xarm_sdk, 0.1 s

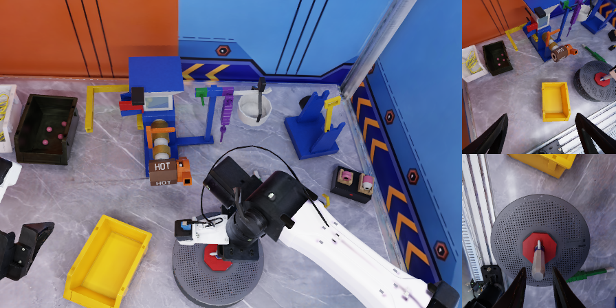R 189 -95 171, -1 20 -98, 100 -4 -2, 34. L 197 220 340, 62 -29 -73, -43 -90 0, 85. Camera 6 2 847, 50 -16 -85, -9 -99 14
right.set_servo_cartesian([188.9, -95.5, 171.5, -179.0, -11.5, 87.4])
right.set_gripper_position(303)
left.set_servo_cartesian([197.2, 219.7, 339.8, 179.7, -43.2, -25.0])
left.set_gripper_position(773)

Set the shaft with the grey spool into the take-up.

right.set_servo_cartesian([187.2, -94.3, 157.4, -178.9, -11.8, 87.2])
right.set_gripper_position(312)
left.set_gripper_position(774)
